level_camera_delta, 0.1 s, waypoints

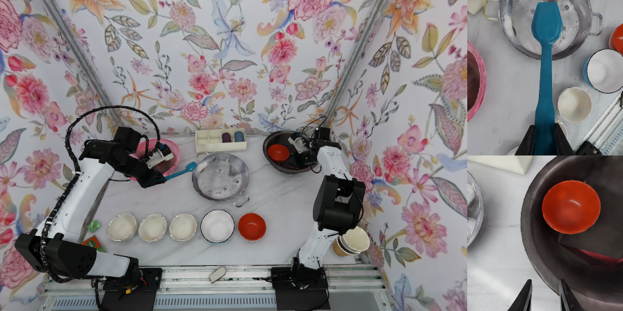R 265 725 572, -37 81 46, 89 15 44, 30. L -264 617 403, 40 89 23, 64 -9 -76, 19. Camera 872, 0 77 64, 100 0 0

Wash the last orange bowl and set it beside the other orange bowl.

R525511553495537512499 L500500500499500500481
